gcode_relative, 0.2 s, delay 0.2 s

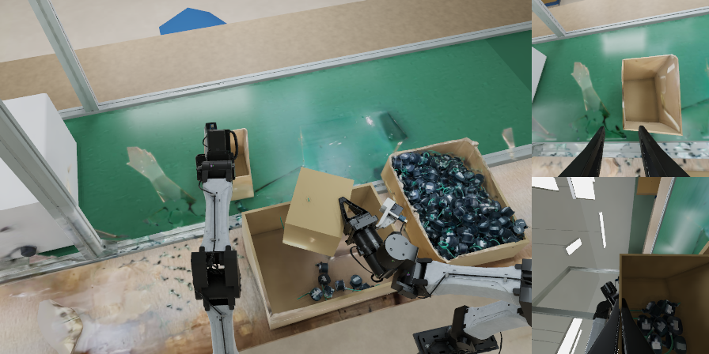R 316 -42 318, 96 25 9, 9 -1 -100, 3. L 572 255 218, 68 11 -73, 2 -99 -13, 45. Camera -154 251 1205, 54 -12 -83, -21 -98 0

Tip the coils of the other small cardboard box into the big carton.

T1 G91 G1 X-3.2 Y-2.7 Z-6.3 A5.4 B0.1 C1.1 S0.0
T2 G91 G1 X0.0 Y0.0 Z0.0 A0.0 B0.0 C0.0 S45.6
